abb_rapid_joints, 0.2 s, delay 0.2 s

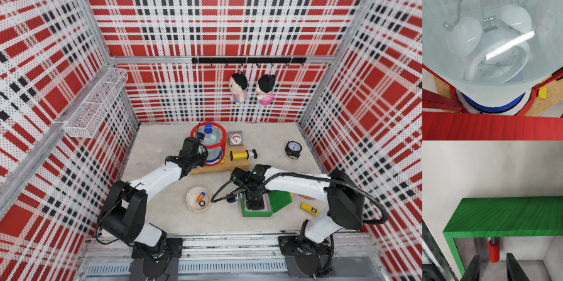R joints 54 92 61 -64 4 -33, 154 -110 63, 0 -12 -99, 100 -3 0, 28. L joints -27 83 52 -8 -3 -2, 380 125 149, 71 -30 -63, -38 -92 0, 51. Camera -140 91 837, 66 -2 -75, -2 -100 1
T_ROB_R: MoveAbsJ [54.5,92.0,60.9,-64.1,4.4,-33.3], vmax, fine, tool0;
T_ROB_R: g_MoveTo 28.2;
T_ROB_L: MoveAbsJ [-26.7,83.4,52.5,-7.9,-3.4,-2.3], vmax, fine, tool0;
T_ROB_L: g_MoveTo 51.3;

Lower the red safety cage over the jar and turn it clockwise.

T_ROB_R: g_MoveTo 27.8;
T_ROB_L: MoveAbsJ [-18.6,84.6,53.9,-9.7,11.4,10.1], vmax, fine, tool0;
T_ROB_L: g_MoveTo 38.9;
